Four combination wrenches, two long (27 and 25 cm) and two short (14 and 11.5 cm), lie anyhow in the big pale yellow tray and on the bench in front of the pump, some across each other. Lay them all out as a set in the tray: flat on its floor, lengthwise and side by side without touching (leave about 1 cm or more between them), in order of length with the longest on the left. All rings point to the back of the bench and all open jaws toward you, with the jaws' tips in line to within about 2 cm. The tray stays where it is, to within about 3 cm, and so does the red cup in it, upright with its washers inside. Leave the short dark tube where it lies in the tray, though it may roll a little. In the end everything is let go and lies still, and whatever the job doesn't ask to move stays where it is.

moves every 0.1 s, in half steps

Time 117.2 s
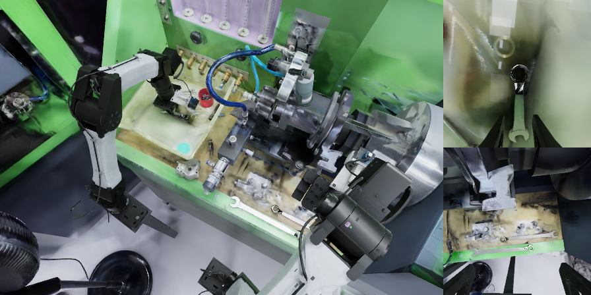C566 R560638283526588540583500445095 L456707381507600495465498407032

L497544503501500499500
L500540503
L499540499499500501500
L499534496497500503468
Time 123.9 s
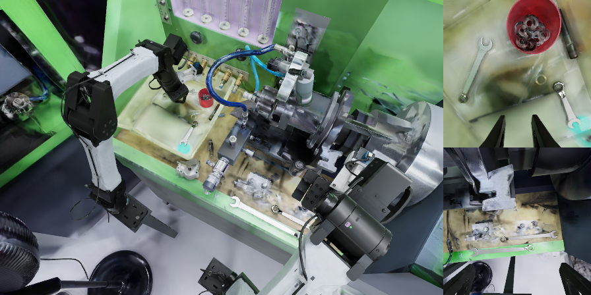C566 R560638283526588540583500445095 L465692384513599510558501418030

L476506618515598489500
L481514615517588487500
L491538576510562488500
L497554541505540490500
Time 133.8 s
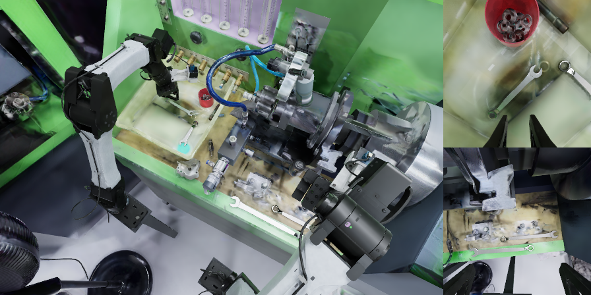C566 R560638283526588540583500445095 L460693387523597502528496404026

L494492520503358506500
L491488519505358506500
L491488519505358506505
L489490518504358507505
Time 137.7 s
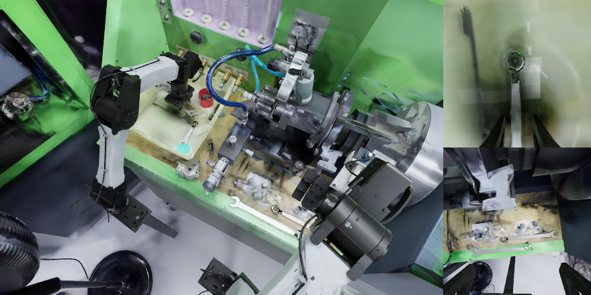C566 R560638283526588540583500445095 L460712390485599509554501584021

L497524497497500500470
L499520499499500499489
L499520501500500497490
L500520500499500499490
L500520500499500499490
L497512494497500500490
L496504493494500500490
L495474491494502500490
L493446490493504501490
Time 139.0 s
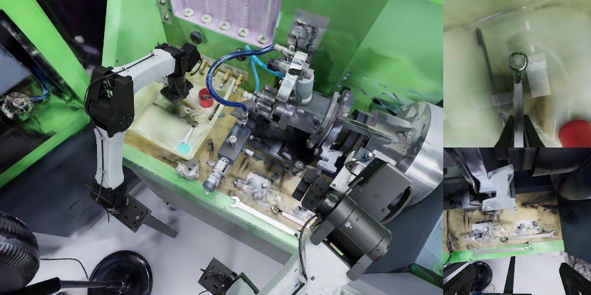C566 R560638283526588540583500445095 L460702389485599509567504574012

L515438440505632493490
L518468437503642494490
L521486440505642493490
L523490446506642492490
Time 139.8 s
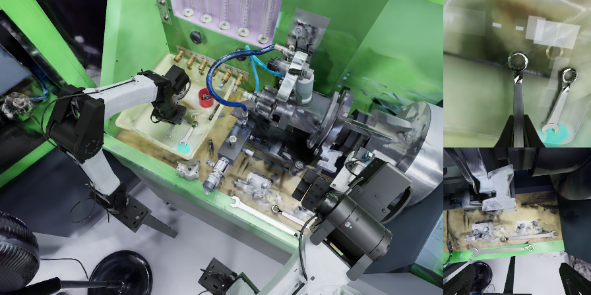C566 R560638283526588540583500445095 L459703366501599511594503466012

L521530502508528488490
L521518508508516488490
L519504509506510489490
L517502506505506490490
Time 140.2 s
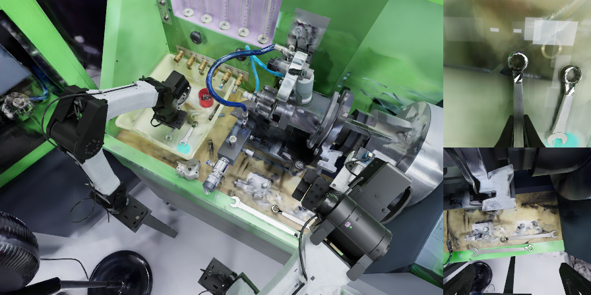C566 R560638283526588540583500445095 L459707365503599513590502457012

L514500503503506492490
L513498502503506492490
L511498500502506493490
L511498500502504493490
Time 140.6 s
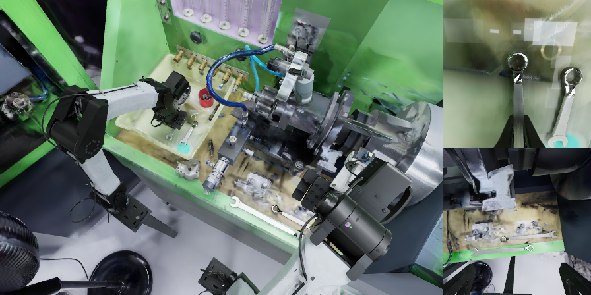C566 R560638283526588540583500445095 L460708366504599513590502456012

L510496502502504493490
L508496500500502494490
L506494500
L503494500
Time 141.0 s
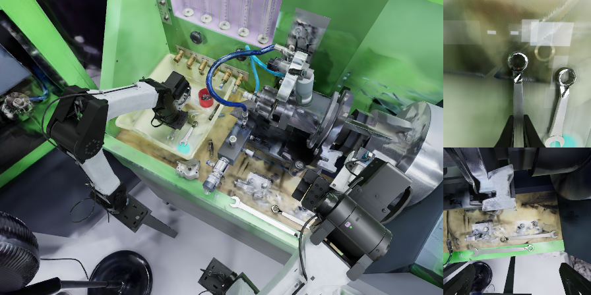C566 R560638283526588540583500445095 L461708365507599513589500455012

L501494501
L500494503
L500494503
L500494503
L500494503
L500494503
L500494503
L500494503
R503490492503506497500 L501506504504500499490
R508482482506512497500 L501516504
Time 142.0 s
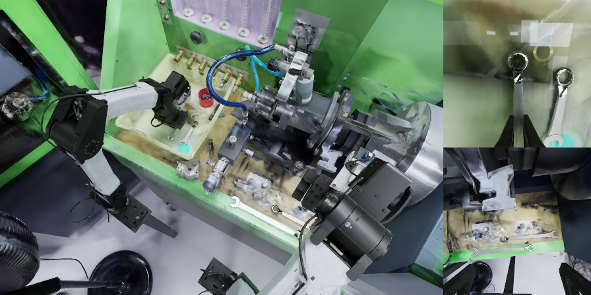C566 R560638283526588540583501445095 L461708366507599514589499455012

R517456460513526491500 L500526500
R525432439519538485500 L496532496499500501490
R533398415526552476500 L496528496499500501516
R538380400527560470500 L497522497499500501516
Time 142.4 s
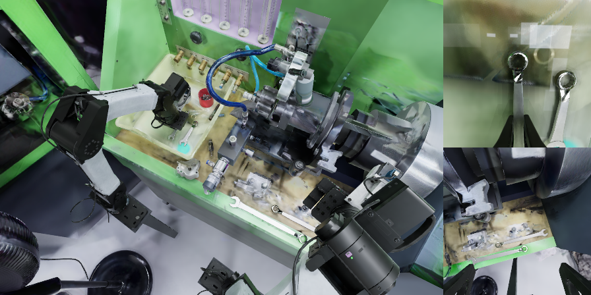C566 R564631276537583541574501432095 L461709366508599515589499455013

R541374391525564466500 L497522494497500503513
R542380390523564465500 L496522493
R538398402518558470500 L491514487493500504500
R534410414515552472500 L488508481491500505500
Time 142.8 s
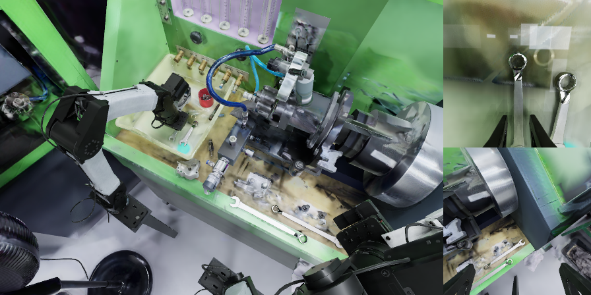C566 R572609257567566533545500411095 L461709366509598516589499455026

R525434439511538479500 L487478480490500507500
R520452457508528485500 L487452480490500507500
R515474478503516492500 L494408470495506507500
R513486488502510496500 L504370466504512502500
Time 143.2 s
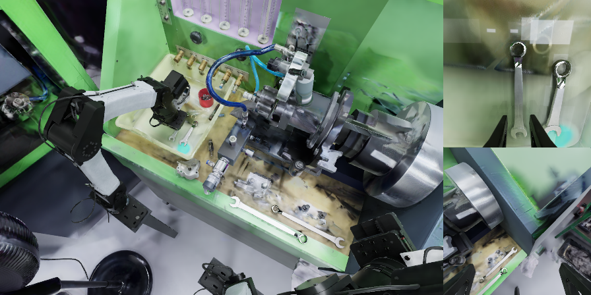C566 R574602251575560526533500406095 L461703363507599512589500454026

R510492493502506496500 L517356433513526499500
R507492493502506496500 L521362405516536499500
R506492495502506496500 L522380379515544502500
R506492495502504496500 L523392372517546503500
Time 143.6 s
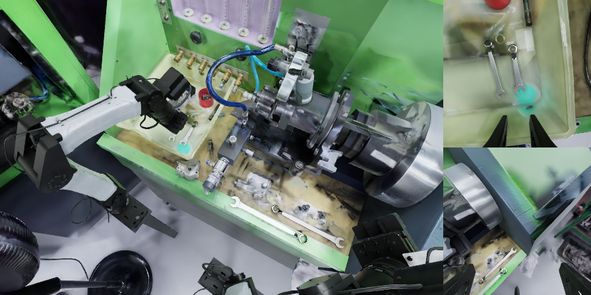C566 R574602251575561525532500405095 L467681349515597520577501436026

R504492496 L529400375518548502505
R506492497 L536400380520548498506
R503492500 L551406384519548494505
R503494500 L564412389517548492500
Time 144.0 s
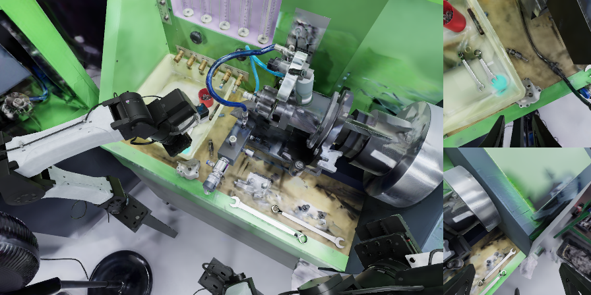C566 R575601250576560525531500405095 L477666327527594523552506415032

L586428393514550492500
L604442398513550493500
L625470408512550495500
L638490416510550496500
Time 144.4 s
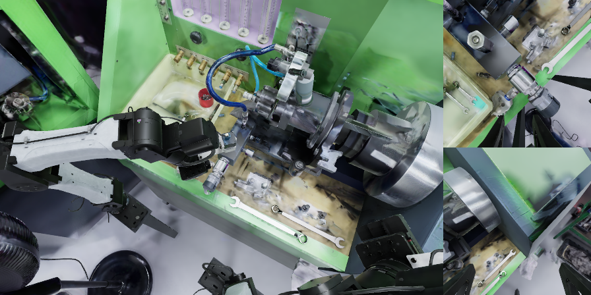C566 R575601250577559525531500405095 L494658307536592517523509403032

L646512425510550493500
L656520429510550490500
L655540432509550492505
L657552434509552492506
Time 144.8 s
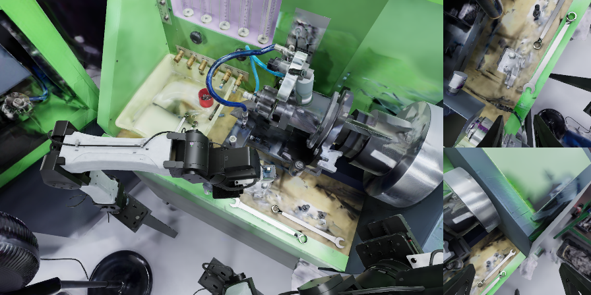C566 R575601250577559525531500405095 L516665296538592511497513401036

L651566439506552495505
L648574442506552497500
L646578449503550500500
L643584452501550504500
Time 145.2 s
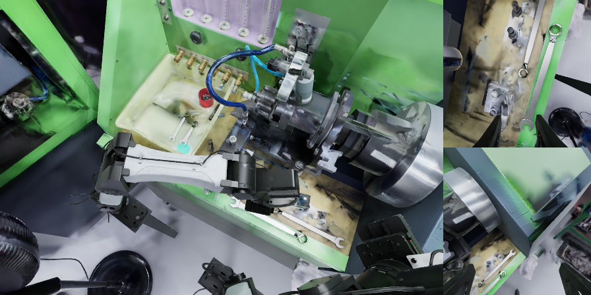C566 R575601250577559525531500405095 L538680288537593504473515405039

L635588460501544504500
L624594466500540506500
L586594475500530506500
L554592482498520504500
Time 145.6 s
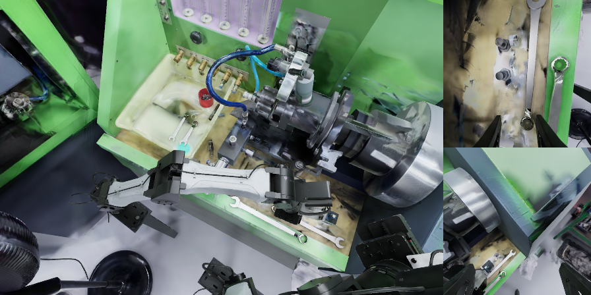C566 R575601250577559525531500405095 L557695284535593498457514411039

L514572492500512506500
L509548495499506501500
L506530495
L506522495
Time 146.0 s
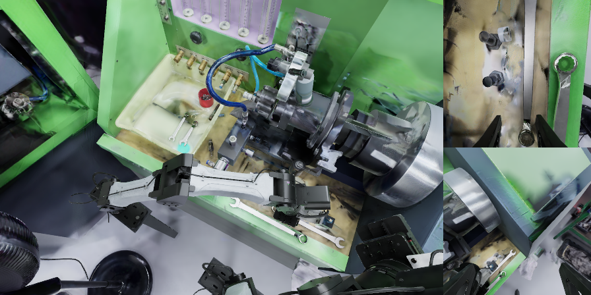C566 R575601250577559525531500405095 L557702284533594497454514412039

L506514495
L506512497
L504512496
L503514497
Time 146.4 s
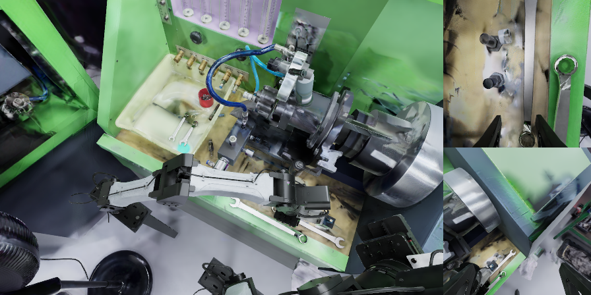C566 R575601250577559525531500405095 L558702283534594497454514412039

L502512496
L501514499
L499514499
L499512499
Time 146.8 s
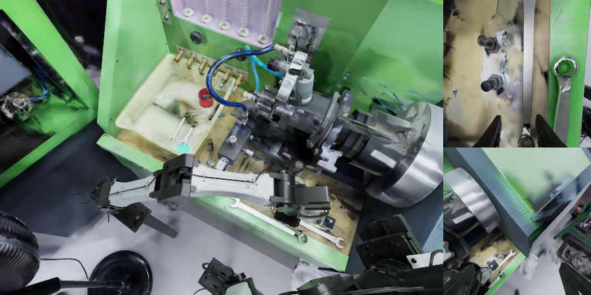C566 R575601250577559525531500405095 L558703283534594496454513412039

L499506499
hold
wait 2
L499504499
L496510496
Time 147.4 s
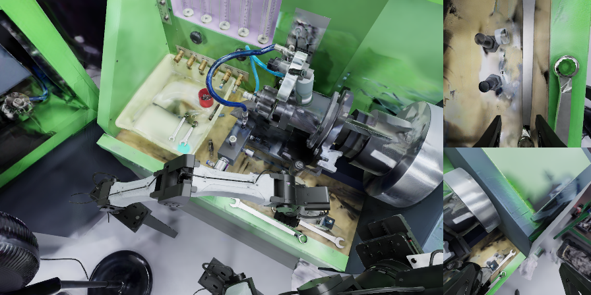C566 R575601250577559525531500405095 L558704283534594496454513412039

L493518493500502500500
L493518490
L500502489
L507492490499502493500
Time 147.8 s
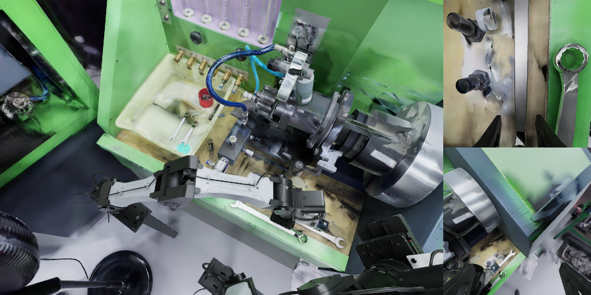C566 R575601250577559525531500405095 L556709282531595496453512413039

L509490492499502493500
L506492495499502493500
L504492496
L504492496
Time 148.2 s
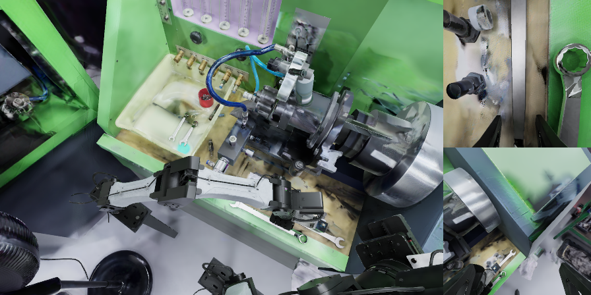C566 R575601250577559525531500405095 L556712282531595496452512413039

L507486496500502494500
L507488496
L503488497
L503490497
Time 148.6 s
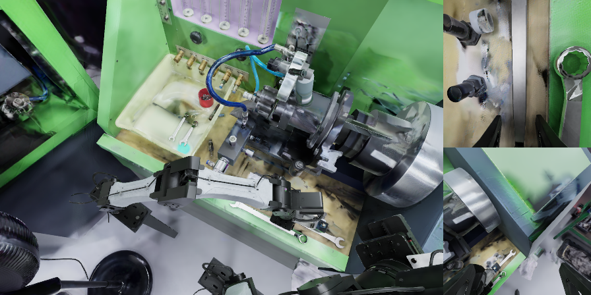C566 R575601250577559525531500405095 L556712282532595495452512413039

L503490497
L501490499
L501490499
L500490497
L500490497
L500492497
L499492499
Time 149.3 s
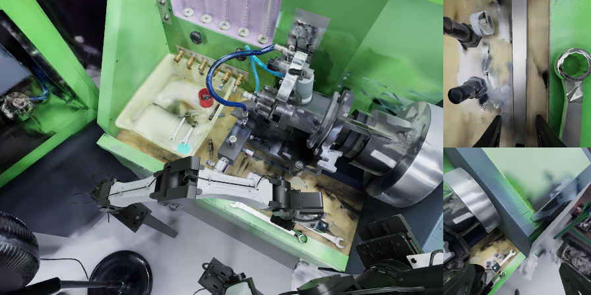C566 R575601250577559525531500405095 L557712282533594495452513413039

L499492499
L499492499
L499492499
L499492499
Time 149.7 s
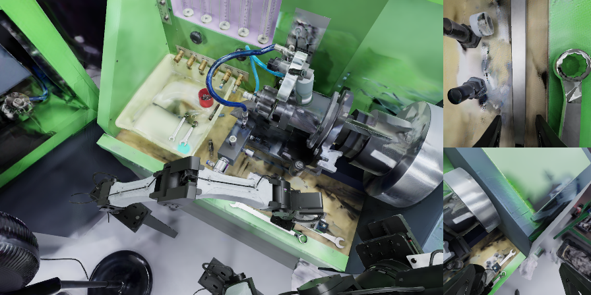C566 R575601250577559525531500405095 L557712282533594495452513413039

L500492500
L499492501
L500492503
L500492503
L500492503499498499461
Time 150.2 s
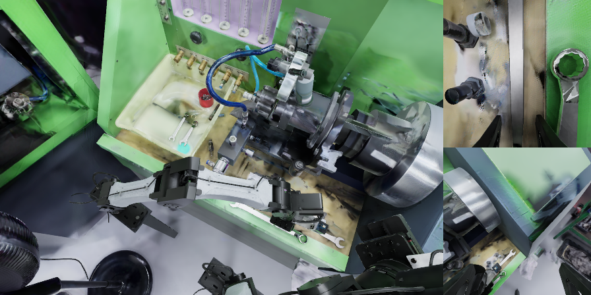C566 R575601250577559525531500405095 L556712281533594495452512413028

L501492504499498499461
L503492503500498497484
L504494502499498499488
L504494502499498499488
L504494502499500499488
L503494500
L503494500
L503494497
L503494497
L503494497
L504494499
L504494499
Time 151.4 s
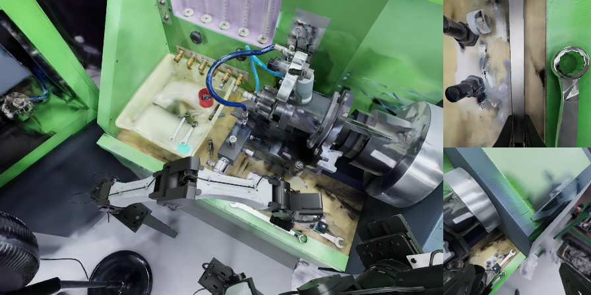C566 R575601250577559525531500405095 L556712281532595496452513413014

L503494497
L504496499
L504496499
L506496500
L501490499
L497484500500500500490
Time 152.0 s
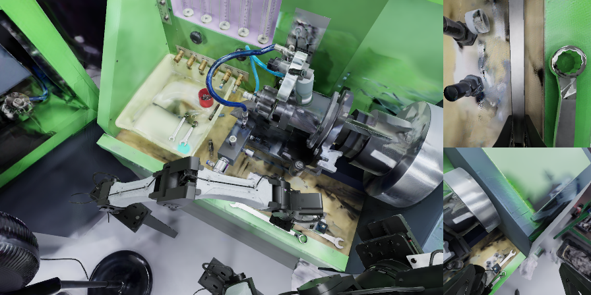C566 R575601250577559525531500405095 L556712281532595495451512413014

L493462501500498503490
L491440503500496503490
L483404505497482503490
L471380507494468503490
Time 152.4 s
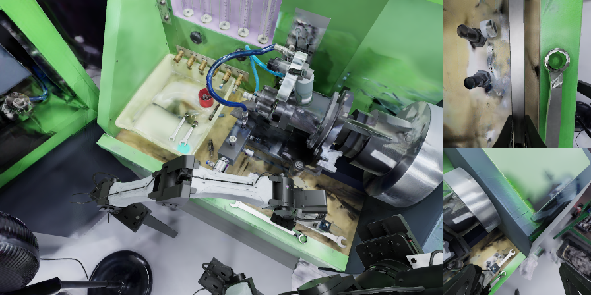C566 R575601250577559525531500405095 L555702281531595495454510412014

L440370515487444501490
L414368522482424501490
L384384528479414501490
L373404531476408501490
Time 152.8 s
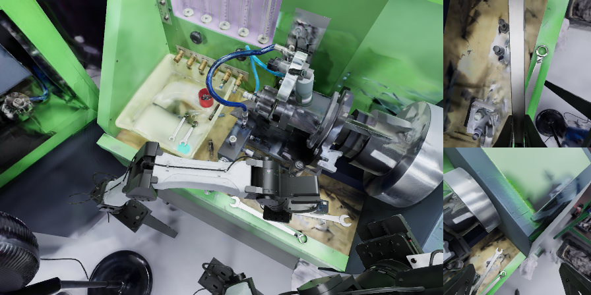C566 R575601250577559525531500405095 L542678282535594495483501401014

L367428530479412498490
L366440532480414496490
L366444535486420491490
L366444535488422487490
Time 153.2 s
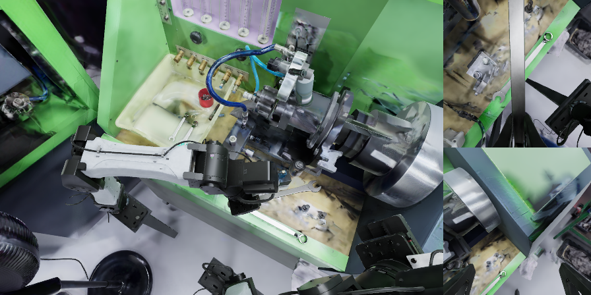C566 R575601250577559525531500405095 L518663286539592498521489403014

L360446540494422484490
L357452546498422486490
L358464561502414490490
L356474574503406494490
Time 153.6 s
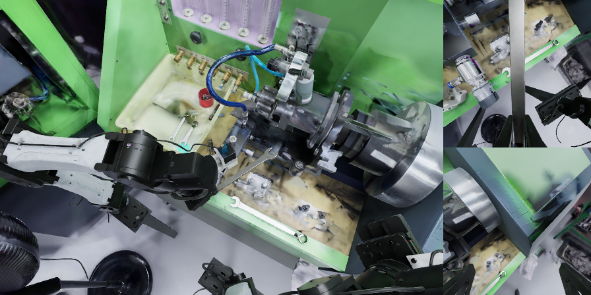C566 R575601250577559525531500405095 L494650290549587508551478417014

L364492591501398501490
L367502604501392507490
L389522619495388513490
L406536631491388517490
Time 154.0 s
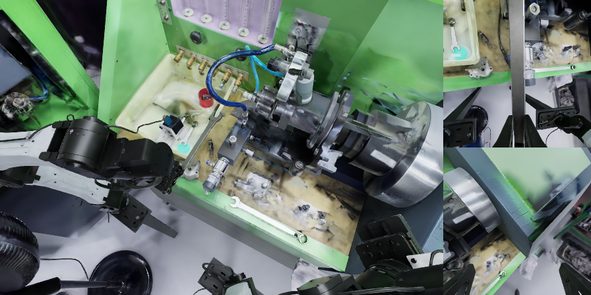C566 R575601250577559525531500405095 L477645299545587521579472446014

L435556642481392518490
L456568641474402516490
L482584639464406511490
L503596636457410507490
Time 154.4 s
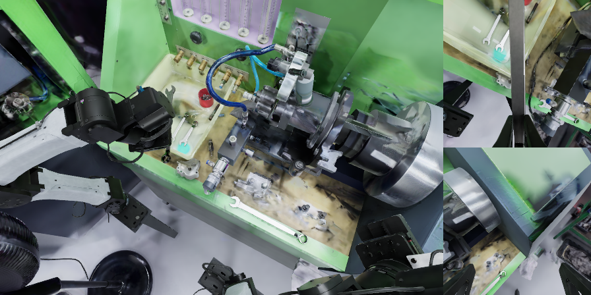C566 R575601250577559525531500405095 L466652326523593529596473510014

L528606630453406505490
L539610625452402504490
L557608608455398504490
L566598600459392506490
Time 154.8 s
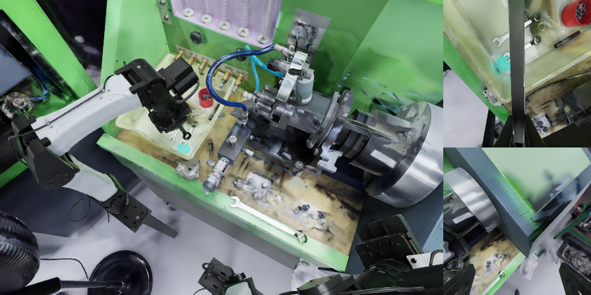C566 R575601250577559525531500405095 L472668345510599512578485561014

L565598582466404507490
L556604566470416509490
L527602538478442509490
L508596520485464511490
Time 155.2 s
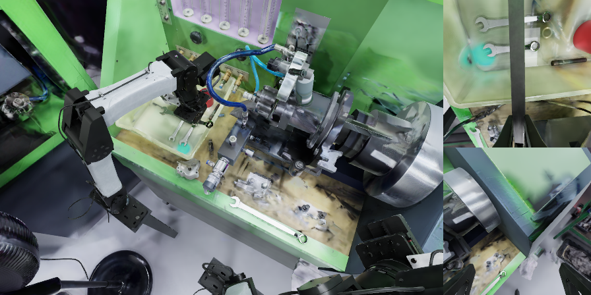C566 R575601250577559525531500405095 L482680355508600502553494585014

L491574508492482512490
L479568498491490517490
L475560496489492518490
L475554496489494518490
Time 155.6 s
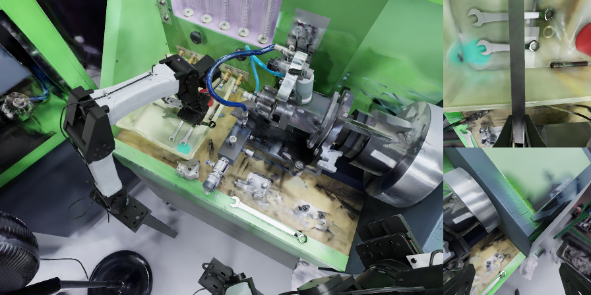C566 R575601250577559525531500405095 L483683356510599502547493588014

L475550496491494519490
L473548495491496519490
L472548493491496519490
L472548493491496519490
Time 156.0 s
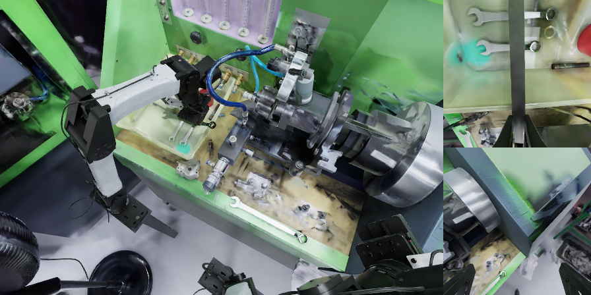C566 R575601250577559525531500405095 L483685356509600501547495588014

L473542495492496518490
L480524499495498513490
L487506501501498507490
L492498500
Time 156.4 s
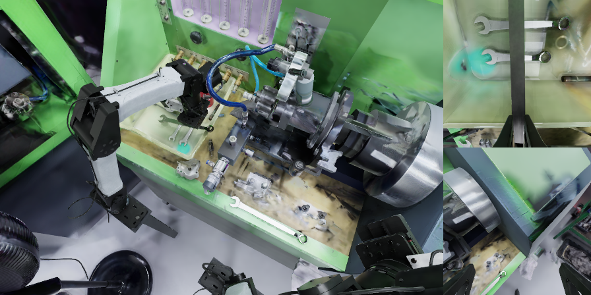C566 R575601250577559525531500405095 L481690356503600498546500589014

L494498497
L496496496
L499496496
L499496496
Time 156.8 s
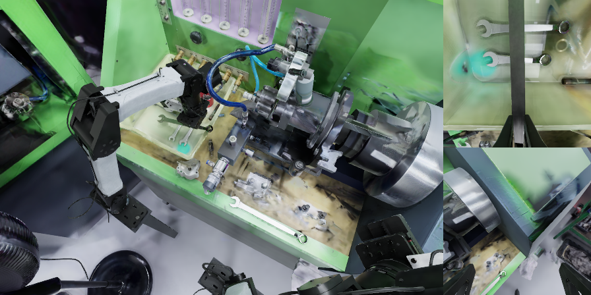C566 R575601250577559525531500405095 L480690356502600498545500589014

L500496497
L500496497
L501496499
L501496499
L501496499
L501496499
L500496500
L503506503
L504516504
L504524502
L506528503
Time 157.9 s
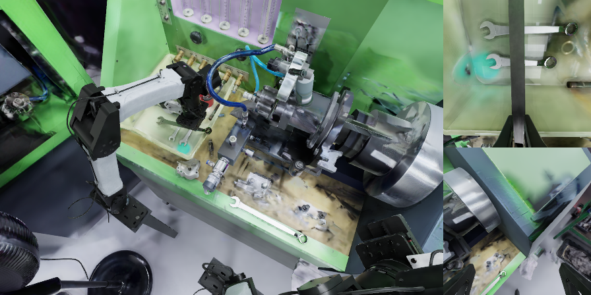C566 R575601250577559525531500405095 L479692355501600497545502589014

L507520505502502496520
L510510507502500496520
L512502510503500494516
L511502509
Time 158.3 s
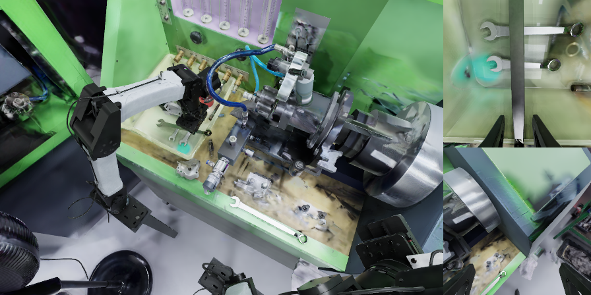C566 R575601250577559525531500405095 L479694354500600497545503589032

L511502509
L511502509
L506494503500502497500
L500486497497502500500
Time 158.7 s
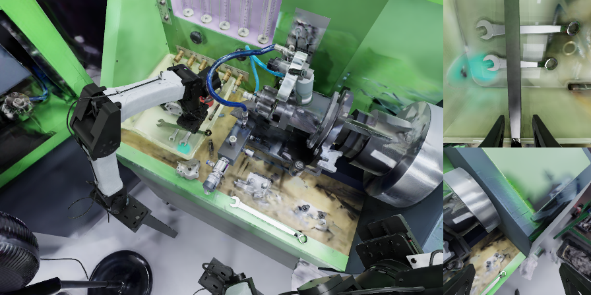C566 R575601250577559525531500405095 L479694355501600498545501589032

L496460493497504503500
L493434493496508504500
L492412497497534503500
L487404498500560503500
